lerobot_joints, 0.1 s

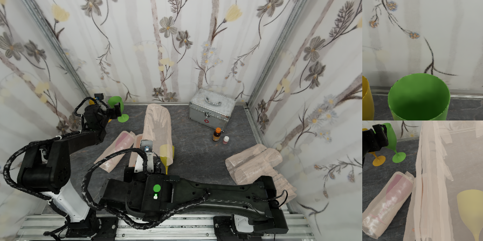R joints 86 95 97 -56 58 69, 169 66 315, 86 23 -45, 12 -96 -27, 3. L joints 2 106 60 36 -2 0, 540 321 206, 98 3 -19, 3 -100 0, 93. Camera -55 -62 797, 63 -1 -78, -1 -100 0
{"right_j1.pos": 86.1, "right_j2.pos": 95.1, "right_j3.pos": 96.6, "right_j4.pos": -55.5, "right_j5.pos": 58.1, "right_j6.pos": 68.6, "right_grip.pos": 4, "left_j1.pos": 1.7, "left_j2.pos": 105.6, "left_j3.pos": 59.6, "left_j4.pos": 36.3, "left_j5.pos": -1.5, "left_j6.pos": -0.3, "left_grip.pos": 99}

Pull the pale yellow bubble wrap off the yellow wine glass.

{"right_j1.pos": 86.1, "right_j2.pos": 95.3, "right_j3.pos": 97.7, "right_j4.pos": -55.4, "right_j5.pos": 59.3, "right_j6.pos": 69.2, "right_grip.pos": 0, "left_j1.pos": 1.6, "left_j2.pos": 105.7, "left_j3.pos": 59.5, "left_j4.pos": 36.5, "left_j5.pos": -1.5, "left_j6.pos": -0.3, "left_grip.pos": 100}
